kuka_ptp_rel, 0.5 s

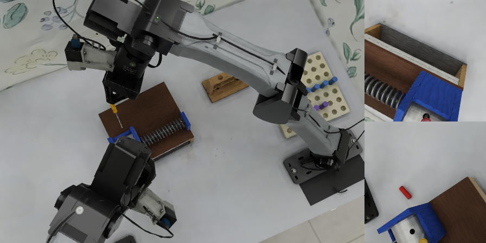R joints 44 134 148 -83 -32 -2, 297 108 220, -16 59 -79, 75 -44 -48, 6. L joints -53 63 60 -66 -1 104, 141 125 168, 22 -27 -94, -35 88 -33, 6. Camera 44 70 899, 21 -10 -97, -43 -90 0

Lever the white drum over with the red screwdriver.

R: PTP_REL {A1 0.01, A2 0.79, A3 1.43, A4 -1.05, A5 -0.06, A6 -0.20}
R: GRIP(0.0)
L: GRIP(0.0)
